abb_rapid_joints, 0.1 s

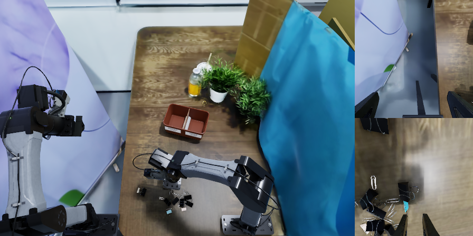R joints 62 103 68 -47 1 -23, 164 -4 55, 7 11 -99, 99 -9 6, 22. L joints 12 77 97 -84 5 11, 274 352 312, 46 0 -89, 0 -100 0, 92. Camera -111 -20 965, 55 -1 -84, 0 -100 1
T_ROB_R: MoveAbsJ [62.1,102.8,67.6,-47.0,0.7,-22.9], vmax, fine, tool0;
T_ROB_R: g_MoveTo 21.9;
T_ROB_L: MoveAbsJ [12.1,76.6,97.1,-83.6,5.4,11.1], vmax, fine, tool0;
T_ROB_L: g_MoveTo 92.1;

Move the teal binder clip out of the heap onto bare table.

T_ROB_R: MoveAbsJ [62.7,103.1,66.1,-47.2,0.3,-21.8], vmax, fine, tool0;
T_ROB_R: g_MoveTo 22.7;
T_ROB_L: g_MoveTo 92.2;
